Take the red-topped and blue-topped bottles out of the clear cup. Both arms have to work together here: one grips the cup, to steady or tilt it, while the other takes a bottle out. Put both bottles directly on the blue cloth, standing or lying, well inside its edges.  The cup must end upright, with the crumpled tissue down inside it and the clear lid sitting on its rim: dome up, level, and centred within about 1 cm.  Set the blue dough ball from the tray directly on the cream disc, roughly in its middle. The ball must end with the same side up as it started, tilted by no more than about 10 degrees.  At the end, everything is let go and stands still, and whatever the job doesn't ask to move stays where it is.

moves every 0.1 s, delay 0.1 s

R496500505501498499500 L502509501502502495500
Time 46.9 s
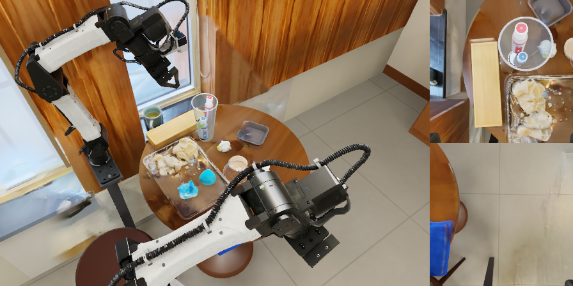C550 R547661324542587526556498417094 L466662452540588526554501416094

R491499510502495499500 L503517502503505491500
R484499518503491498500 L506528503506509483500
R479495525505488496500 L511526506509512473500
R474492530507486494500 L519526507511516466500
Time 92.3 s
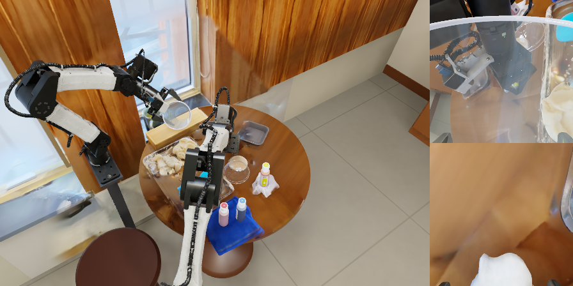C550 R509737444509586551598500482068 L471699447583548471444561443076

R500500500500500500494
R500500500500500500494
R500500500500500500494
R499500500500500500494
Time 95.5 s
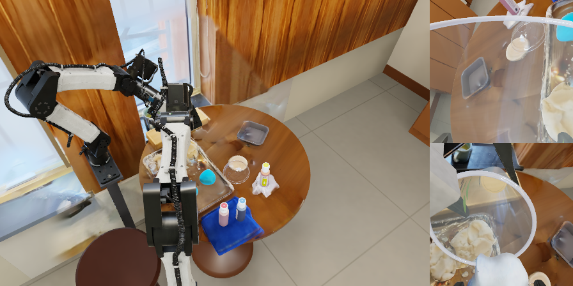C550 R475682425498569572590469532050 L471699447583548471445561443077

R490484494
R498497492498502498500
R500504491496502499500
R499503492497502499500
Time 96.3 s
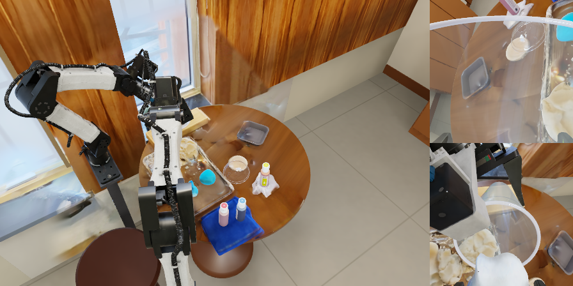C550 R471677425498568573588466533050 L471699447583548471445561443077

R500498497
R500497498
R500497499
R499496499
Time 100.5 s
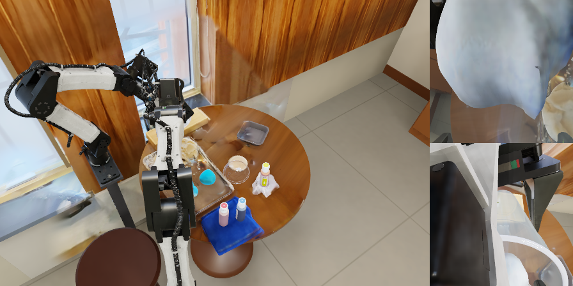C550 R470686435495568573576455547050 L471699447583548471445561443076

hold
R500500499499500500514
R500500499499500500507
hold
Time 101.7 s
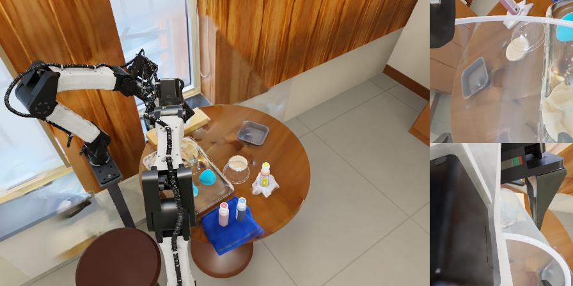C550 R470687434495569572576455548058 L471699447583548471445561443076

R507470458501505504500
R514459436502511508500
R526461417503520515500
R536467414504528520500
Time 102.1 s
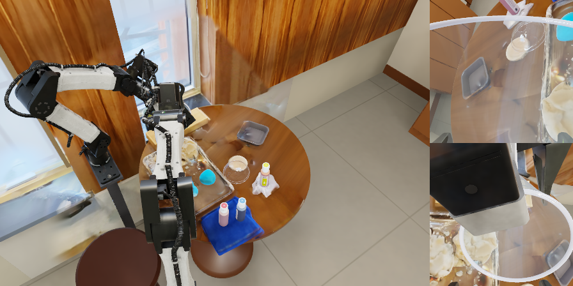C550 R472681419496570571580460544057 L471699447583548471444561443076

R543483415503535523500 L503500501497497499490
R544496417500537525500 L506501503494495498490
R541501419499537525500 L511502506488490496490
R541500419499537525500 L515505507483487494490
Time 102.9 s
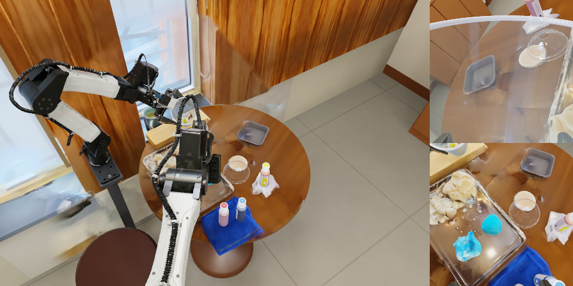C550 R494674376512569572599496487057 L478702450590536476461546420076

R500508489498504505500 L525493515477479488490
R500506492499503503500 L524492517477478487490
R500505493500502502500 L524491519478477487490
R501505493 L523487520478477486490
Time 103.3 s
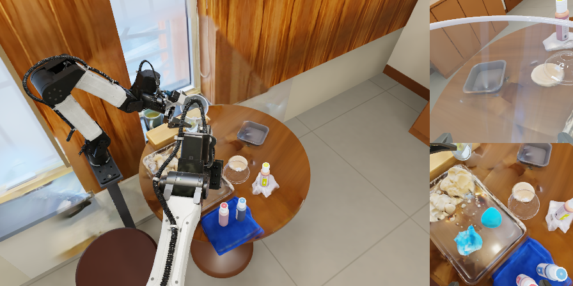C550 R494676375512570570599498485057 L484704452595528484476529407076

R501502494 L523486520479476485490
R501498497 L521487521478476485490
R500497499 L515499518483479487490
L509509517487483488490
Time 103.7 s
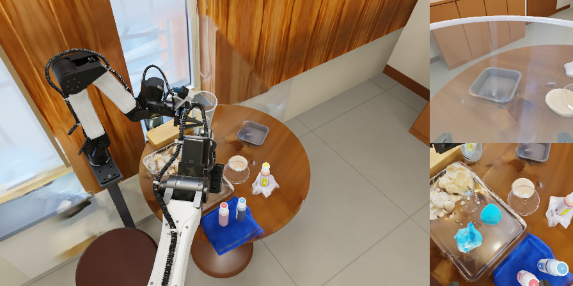C550 R494677373512571570599499484057 L492706455598519496495508400076

L503511513493487490490
L499506510498491491490
L497499506501493492490
L496502504501495495490
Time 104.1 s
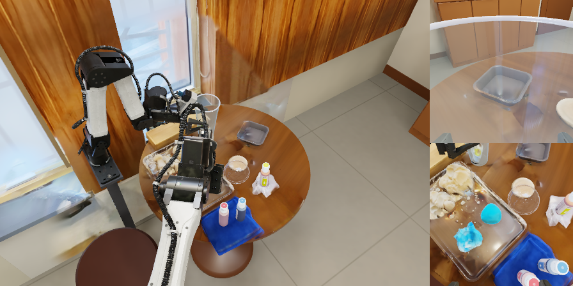C550 R494677373512571570599499484057 L494712457599514503503499400077

L495502503500495497490
L495501503500496498490
L495501502500496499490
L495502502500496499490
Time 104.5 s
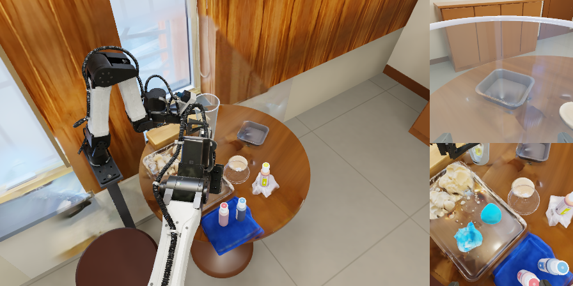C550 R494677373512571570599499484057 L494712458599511504504500400077

L495502502500496499490
L495501502500496499490
L496501502499497500490
L497502501
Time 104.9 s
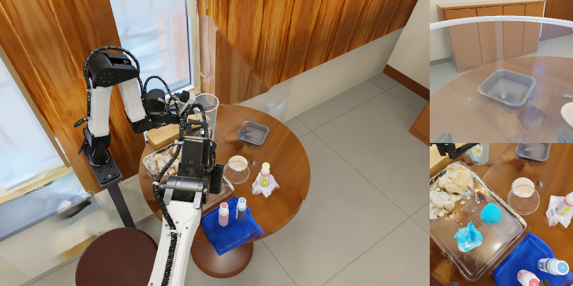C550 R494677373512571570599499484057 L494712458599510507507500400077

L498501501
L499501500
hold
hold
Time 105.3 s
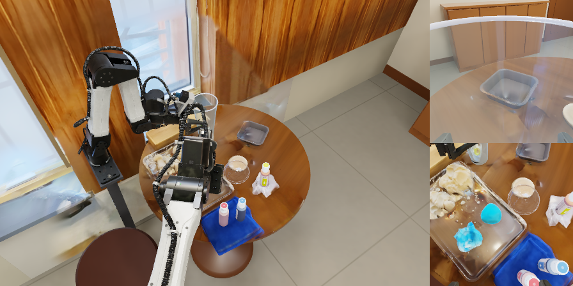C550 R494677373512571570599499484057 L493712458599510508508500400077

L500501499500500500518
L500501499500500500518
L500501499500500500513
hold
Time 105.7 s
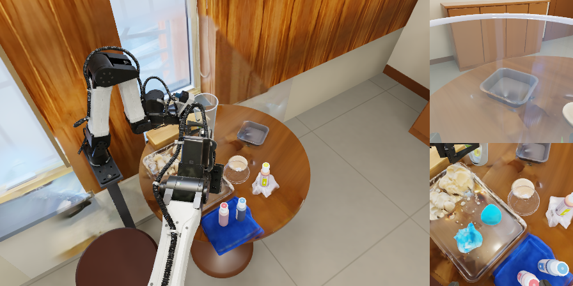C550 R494677373512570570599500484057 L493712458599511508508500400093

hold
hold
hold
hold
L490496500
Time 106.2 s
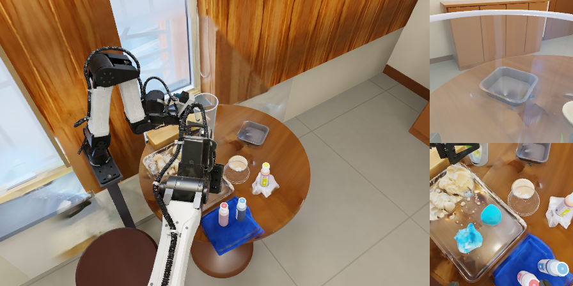C550 R494677373512570570599500484057 L493713458599511508508499400093

L480495499
L465491498500499503500
L456482498501498505500
L462479497501498507500
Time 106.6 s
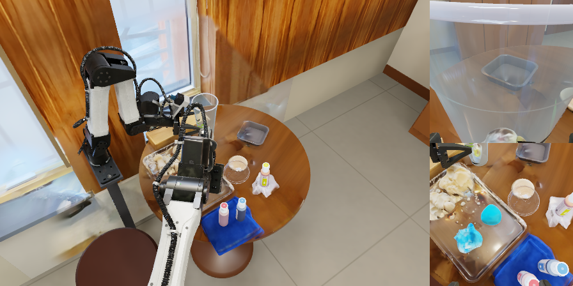C550 R494677373512570570599500484057 L484711458598514512512498401093

L469494495499498514500
L474515494494498522500
L472526494492496527500
L470527497491494530500
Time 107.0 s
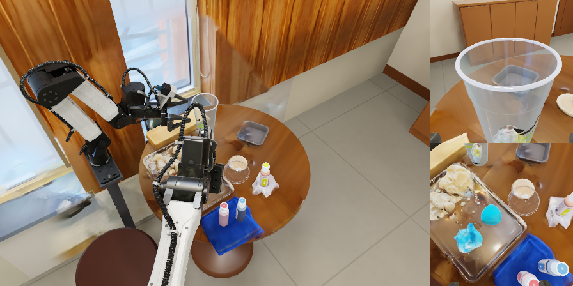C550 R494677373512570570599500484057 L476703456597519514515501401093

L469522499492493531500
L468516501492492530500
L466514500493492530500
L478515483492494530500
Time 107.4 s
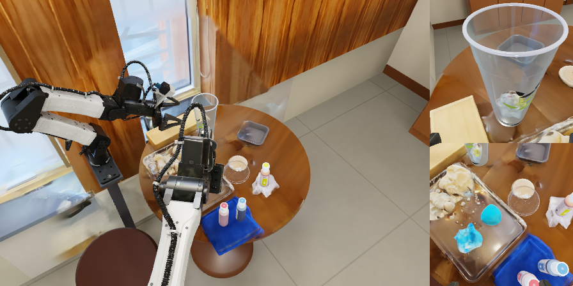C550 R494677373512570570599500484057 L469705457589541520522500402093

L492512468492496530500
L507506446492498533500
L512502441492495535500
L519502445493491537500
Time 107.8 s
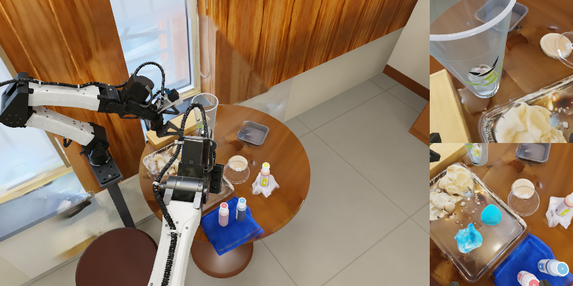C550 R494677373512570570599500484057 L474705438575566509513499401093

L522506453495488538500
L532514469498487534500
L542516480500489528500
L549520490501492524500
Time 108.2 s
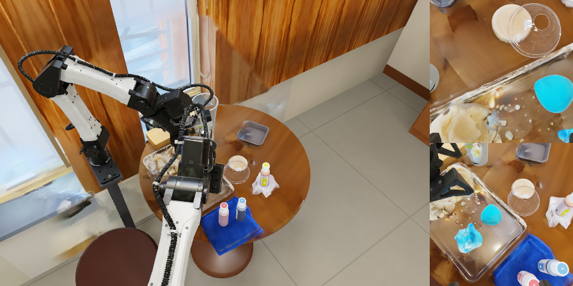C550 R494677373512570570599500484057 L490710421547588508517500402093

L553521492501495522500
L548517494501498519500
L540514493501499517500
L522509495501500515500
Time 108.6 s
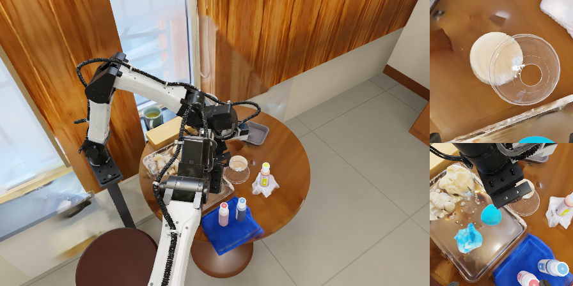C550 R494677373512570570599500484057 L512718418533594510521504402093

L510506496501500514500
L495502499501500512500
L487500500500500511500
L484499501500500509500
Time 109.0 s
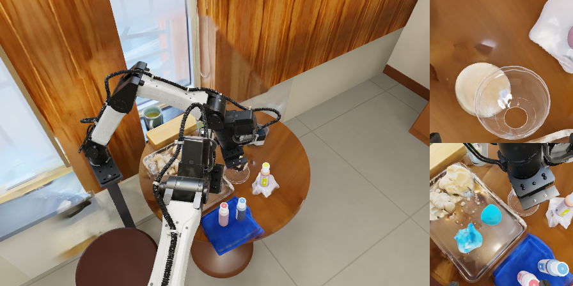C550 R494677373512570570599500484057 L519720417528595511521505402093

L486498501500500508500
L488498501500500506500
L489498501500500506500
L490499501500500505500
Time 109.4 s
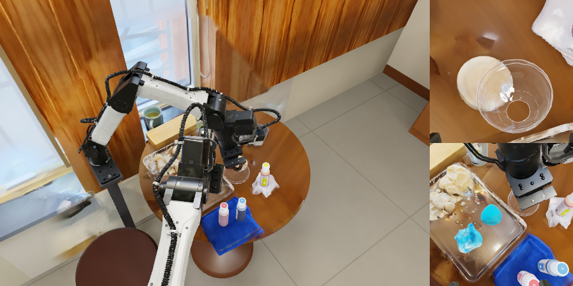C550 R494677373512570570599500484057 L517720417526596511520506402093

L491500501500500505500
L493501500500500504500
L495502500
L497502500
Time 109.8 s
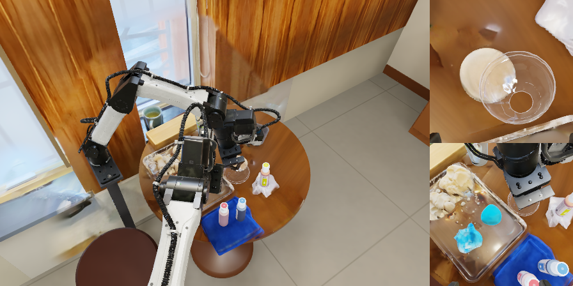C550 R494677373512570570599500484057 L516719417522597512520507402093

hold
hold
hold
L505508497500496499500
L510515494500492499500
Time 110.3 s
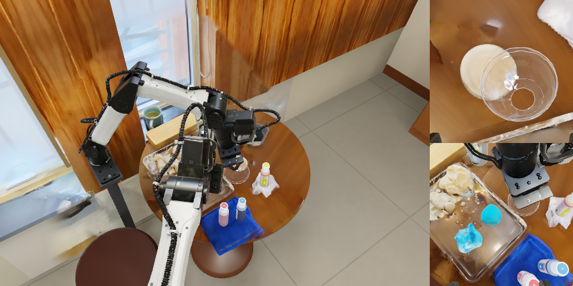C550 R494677373512570570599500484057 L515720417521597512521507402093

L514521491500489499500
L516522490500487498500
L513518495500490497500
L510515500501493496500
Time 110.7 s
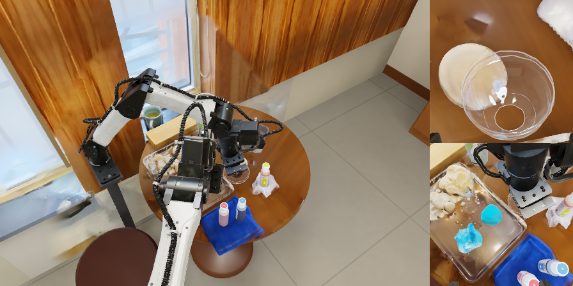C550 R494677373512570570599500484057 L516728414516598512530507405093

L510512503502496495500
L509515504502498495500
L506519505502499496500
L503523506503499498500
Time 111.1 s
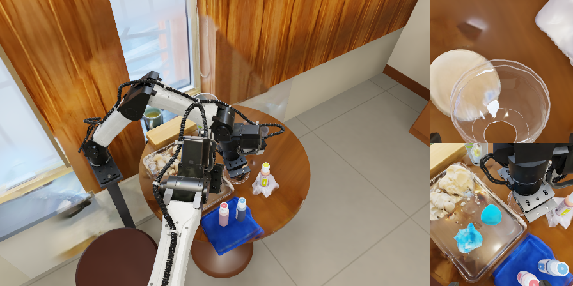C550 R494677373512570570599500484057 L518730414519598512533505406093

L503521506503499498500
L504518506503499498500
L503515506503499497500
L503513506503499498500
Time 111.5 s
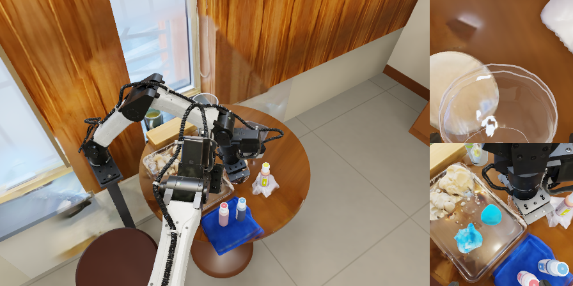C550 R494677373512570570599500484057 L518734414518598512533505406093

L502512506503499498500
L502511506503499498500
L502509506502499498500
L501509506502499498500
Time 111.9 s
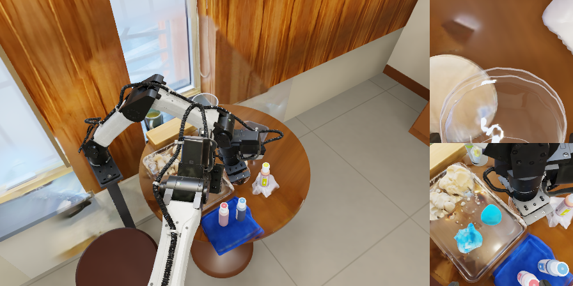C550 R494677373512570570599500484057 L519736414519597512533505406093

L500508506
L500508505
L500507505
L501504504
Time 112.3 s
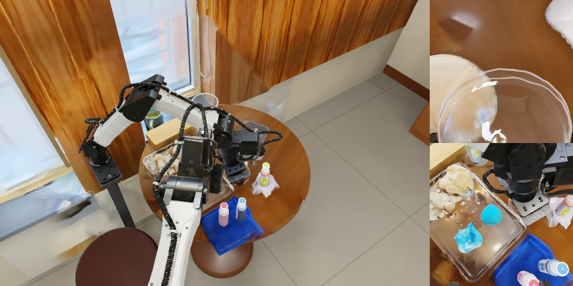C550 R494677373512570570599500484057 L519737414519597512533505406093

L501503503
L500503502
L500503502
L500503502
L500503502
L500503502
L500503502
L500503502
L499503502
L499503502
R500500500500500500517 L499503502501500500495
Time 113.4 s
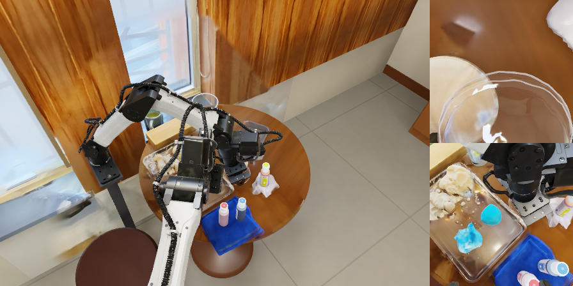C550 R494677373512570570599500484057 L519737414520597513533506406093

R500500500499500500517 L499503502501500500495
R500500500500500500510 L499503501501500501494
L498503501500500501494
L498503501500500501495
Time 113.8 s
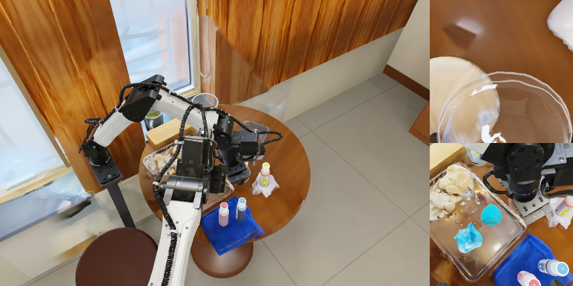C550 R494677373512570570599500484074 L519737414521597514533506406091

L498503501500500501507
L498503501
L498503501
L498503501
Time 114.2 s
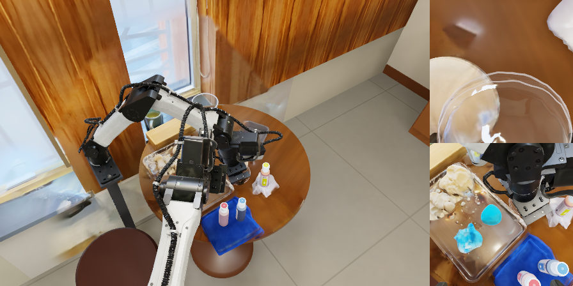C550 R494677373512570570599500484074 L519737414521597514533506406091

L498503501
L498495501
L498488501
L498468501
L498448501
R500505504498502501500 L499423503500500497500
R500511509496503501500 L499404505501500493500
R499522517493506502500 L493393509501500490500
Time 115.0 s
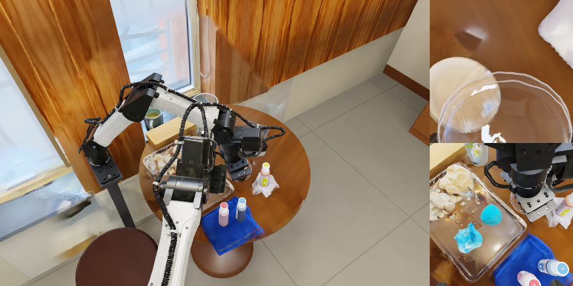C550 R494677373512571570599500483074 L520730414520597514533507406090

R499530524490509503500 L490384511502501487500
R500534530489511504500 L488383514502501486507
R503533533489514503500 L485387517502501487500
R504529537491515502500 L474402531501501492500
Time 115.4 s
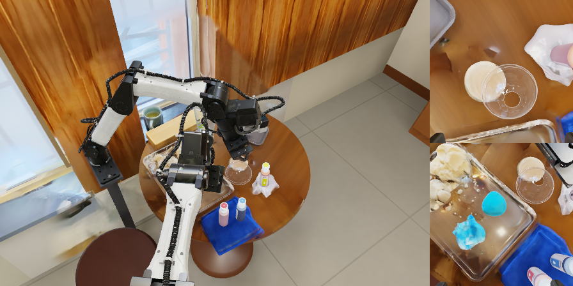C550 R492689379511581558598502478074 L521702416532594514534502406086

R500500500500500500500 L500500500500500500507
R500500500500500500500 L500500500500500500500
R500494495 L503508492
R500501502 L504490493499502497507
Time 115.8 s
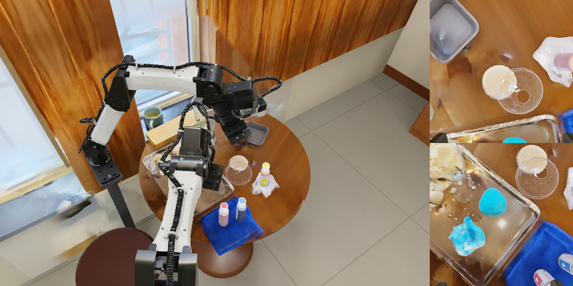C550 R492693382512583555596503474074 L520697420532593516536504407083

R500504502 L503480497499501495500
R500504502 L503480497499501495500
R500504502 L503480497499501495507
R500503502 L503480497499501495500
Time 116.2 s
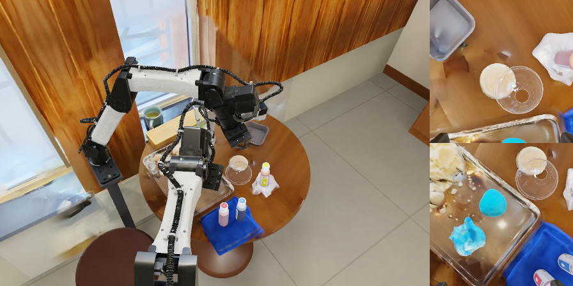C550 R492693382512583554596503474074 L520697420532593516536504407080

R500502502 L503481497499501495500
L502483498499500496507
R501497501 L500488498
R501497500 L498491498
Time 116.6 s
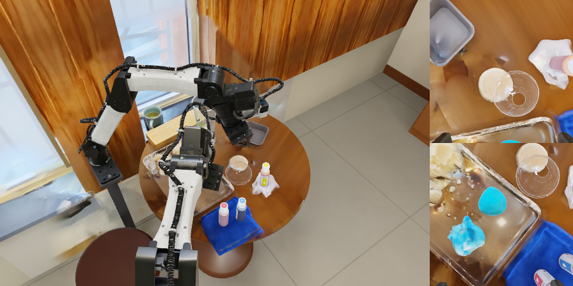C550 R492694383512584553596503474074 L522694419536592515536502407076

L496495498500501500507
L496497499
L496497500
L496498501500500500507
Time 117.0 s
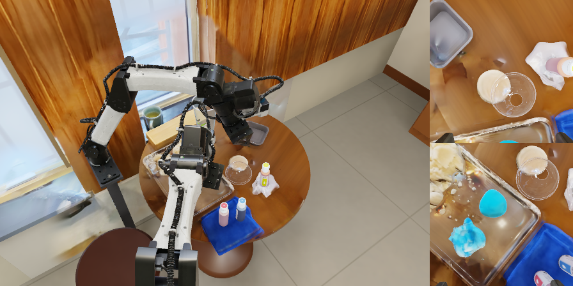C550 R492694383512583554596503474074 L522693419537592515535502406074

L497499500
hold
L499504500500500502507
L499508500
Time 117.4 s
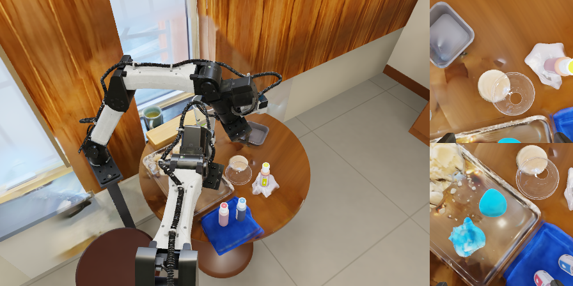C550 R492694383512584553596503474074 L521691419538591515535501406071

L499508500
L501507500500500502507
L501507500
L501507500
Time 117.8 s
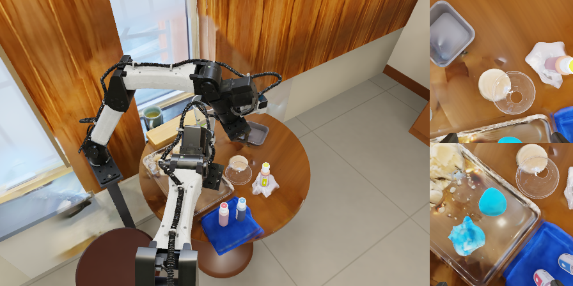C550 R492694382512584553597502474074 L521691419538591515535501406067

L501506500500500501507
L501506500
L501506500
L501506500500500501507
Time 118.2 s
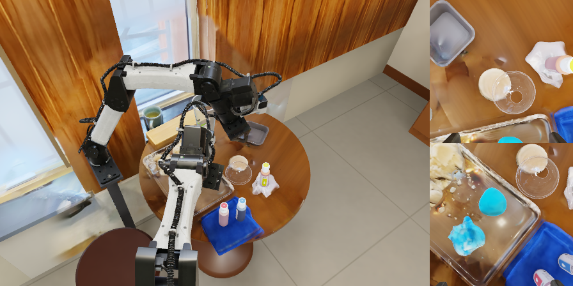C550 R492694382512584553597502474074 L521691419537591515535501406064

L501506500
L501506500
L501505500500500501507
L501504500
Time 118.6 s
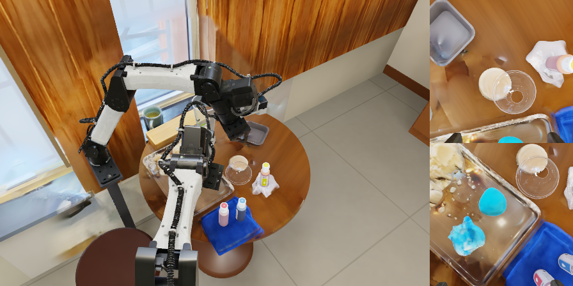C550 R492694382512584553597502474074 L521692419537592515535501406061

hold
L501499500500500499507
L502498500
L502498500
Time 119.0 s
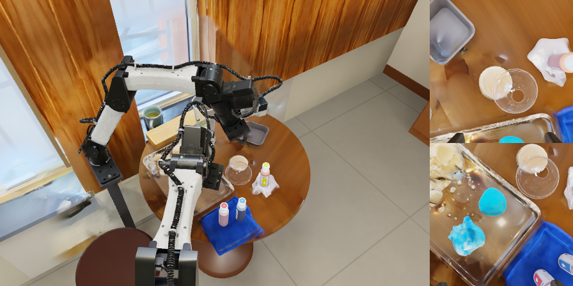C550 R492694382512584553597502474074 L520693419535592515535502406057

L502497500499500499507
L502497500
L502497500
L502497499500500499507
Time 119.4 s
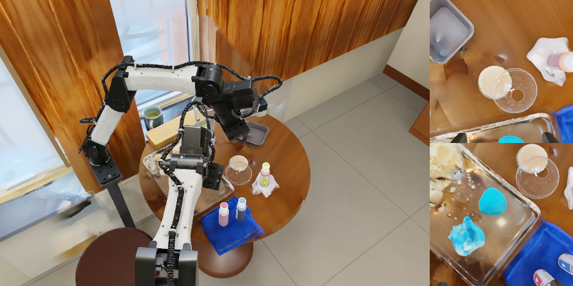C550 R492694382512584553597502474074 L520693419535592515535502406055

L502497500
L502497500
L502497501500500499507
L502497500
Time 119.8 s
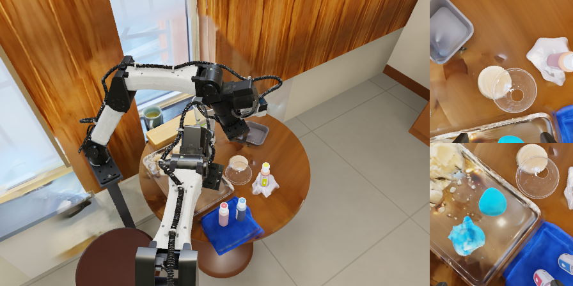C550 R492694382512584553597502474074 L520693419535592515535502406051

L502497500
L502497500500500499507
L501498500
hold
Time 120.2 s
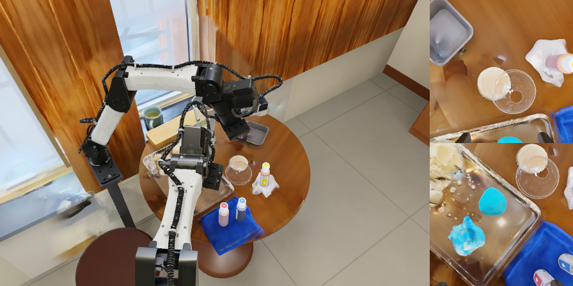C550 R492694382512584553597502474074 L521692419536592515535501406048

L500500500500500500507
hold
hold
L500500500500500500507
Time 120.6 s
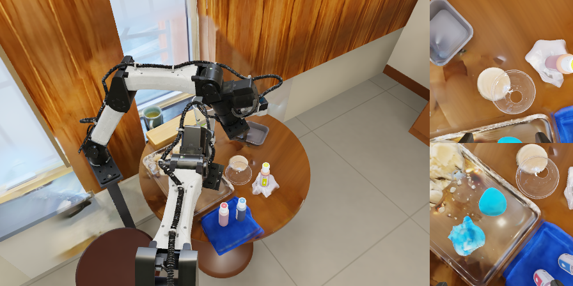C550 R492694382512584553597502474074 L521692419536592515535501406045

hold
hold
L500500500500500500507
hold
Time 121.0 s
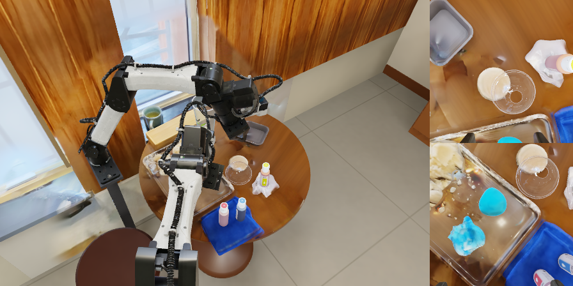C550 R492694382512584553597502474074 L521692419536592515535501406042

hold
L500500500500500500507
hold
hold
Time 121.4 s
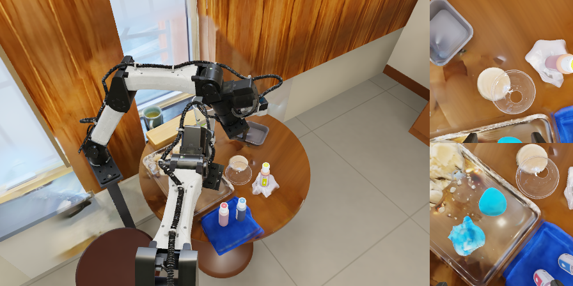C550 R492694382512584553597502474074 L521692419536592515535501406038

L500500500500500500507
hold
hold
L500500500500500500507
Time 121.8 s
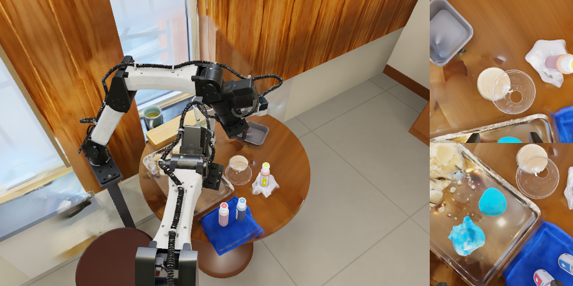C550 R492694382512584553597502474074 L521692419536592515535501406036

hold
hold
L500500500500500500507
hold
